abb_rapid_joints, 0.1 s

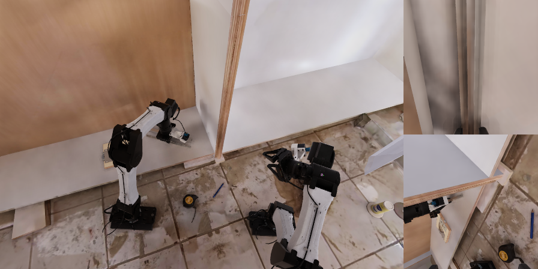R joints -20 45 65 -82 -46 37, 166 -241 292, 56 56 -61, -43 -43 -79, 60. L joints -18 115 92 -68 1 86, 357 190 89, -1 -1 -100, -97 25 1, 14. Camera -184 4 992, 54 1 -84, 4 -100 1
T_ROB_R: MoveAbsJ [-20.4,44.6,65.0,-81.9,-46.1,36.8], vmax, fine, tool0;
T_ROB_R: g_MoveTo 59.8;
T_ROB_L: MoveAbsJ [-18.1,114.9,92.0,-67.8,0.9,86.2], vmax, fine, tool0;
T_ROB_L: g_MoveTo 13.7;

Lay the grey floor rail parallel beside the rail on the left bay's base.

T_ROB_R: MoveAbsJ [-19.0,44.8,64.8,-81.3,-45.0,37.9], vmax, fine, tool0;
T_ROB_R: g_MoveTo 59.6;
T_ROB_L: MoveAbsJ [-18.1,114.9,92.0,-67.9,0.9,86.2], vmax, fine, tool0;
T_ROB_L: g_MoveTo 10.4;
